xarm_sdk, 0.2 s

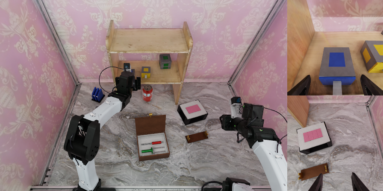R 298 -328 200, 71 0 -71, -1 -100 -1, 49. L 540 155 240, 94 -2 -35, -2 -100 0, 85. Camera -119 70 883, 64 1 -77, 0 -100 -1
right.set_servo_cartesian([298.3, -328.3, 199.7, -179.5, -44.9, -0.8])
right.set_gripper_position(439)
left.set_servo_cartesian([539.8, 154.6, 239.5, 179.8, -69.5, -0.8])
left.set_gripper_position(765)

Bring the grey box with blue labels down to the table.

right.set_servo_cartesian([298.3, -328.2, 199.7, -179.4, -44.9, -0.8])
right.set_gripper_position(447)
left.set_servo_cartesian([556.2, 152.4, 242.0, 179.5, -70.7, -1.0])
left.set_gripper_position(767)
